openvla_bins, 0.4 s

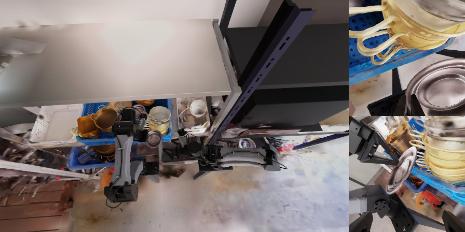R -28 160 829, -88 -15 45, 48 -33 81, 92. L -166 118 849, 25 27 93, 95 13 -29, 7. Camera 1003, 0 -46 -89

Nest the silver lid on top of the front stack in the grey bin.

128 128 127 128 127 129 254 128 128 128 128 128 128 0
